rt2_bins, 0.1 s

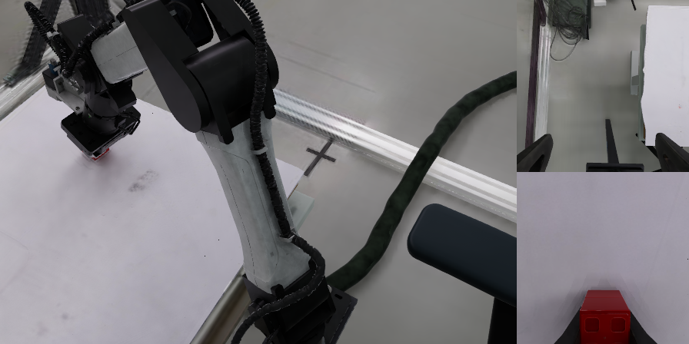R 430 -451 18, 40 -6 -91, -16 -99 -1, 31. L 275 358 294, 44 1 -90, 3 -100 1, 94. Camera -112 -3 711, 32 -57 -75, -87 -49 1

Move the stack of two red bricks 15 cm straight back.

0 134 128 136 128 127 128 187 128 128 128 128 128 128 0
